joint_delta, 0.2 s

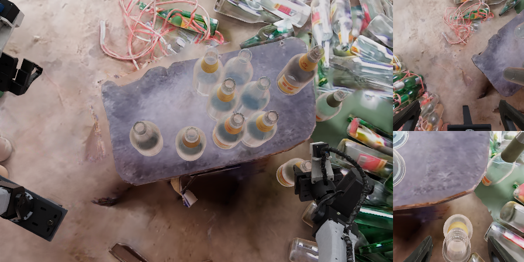R joints -8 107 49 0 -26 -34, 405 -288 19, 53 37 -76, 57 -82 0, 66. L joints 12 78 98 -84 6 12, 278 350 313, 45 -1 -89, -2 -100 0, 93. Camera 168 -89 1078, 18 9 -98, 45 -90 0

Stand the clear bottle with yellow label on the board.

R506519508503512512501
